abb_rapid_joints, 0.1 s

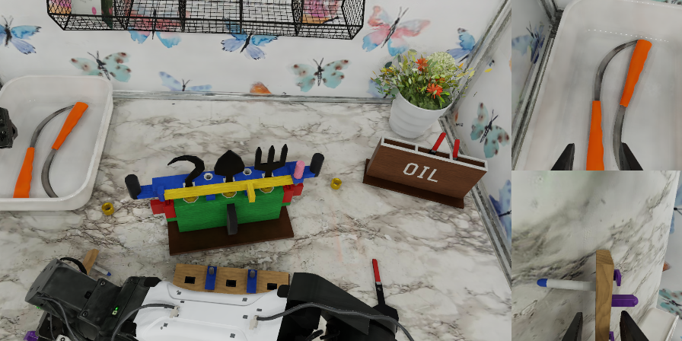R joints 71 133 98 -14 -8 -95, 168 261 47, 9 67 -74, 16 73 67, 34. L joints 15 114 89 -27 4 4, 503 428 128, 62 9 -78, 15 -99 1, 39. Camera 1 -4 698, 59 -7 -80, -3 -100 6
T_ROB_R: MoveAbsJ [71.5,132.7,98.0,-14.3,-7.7,-95.2], vmax, fine, tool0;
T_ROB_R: g_MoveTo 34.0;
T_ROB_L: MoveAbsJ [14.8,113.9,89.1,-26.6,4.5,4.1], vmax, fine, tool0;
T_ROB_L: g_MoveTo 39.2;

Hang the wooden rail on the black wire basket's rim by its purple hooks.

T_ROB_R: MoveAbsJ [71.5,132.8,98.0,-14.3,-7.9,-95.1], vmax, fine, tool0;
T_ROB_L: MoveAbsJ [14.8,114.1,90.4,-27.2,4.6,4.1], vmax, fine, tool0;
T_ROB_L: g_MoveTo 39.8;
